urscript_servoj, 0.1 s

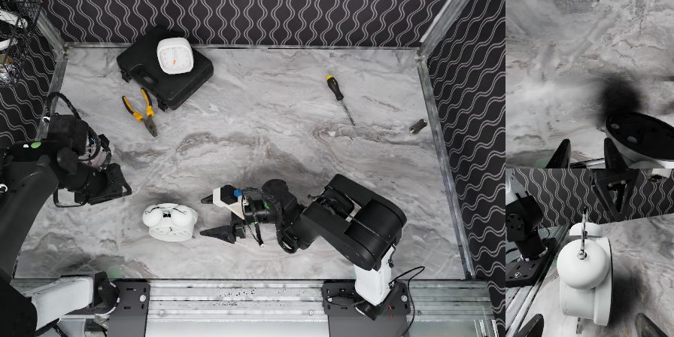R joints 47 116 29 75 -46 2, 177 72 91, -7 99 -13, 98 5 -18, 77. L joints 2 77 55 -64 15 -9, 229 268 116, 7 -25 -96, 17 -95 26, 30. Camera 0 -28 852, 37 -1 -93, 0 -100 1
servoj([0.8273, 2.0232, 0.5138, 1.3028, -0.7989, 0.0382]) # right
rq_move(44) # right
servoj([0.0305, 1.3504, 0.9661, -1.1210, 0.2637, -0.1540]) # left
rq_move(172) # left

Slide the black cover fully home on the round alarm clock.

servoj([0.7808, 1.9257, 0.4575, 1.2161, -0.8677, 0.0140]) # right
rq_move(42) # right
rq_move(173) # left
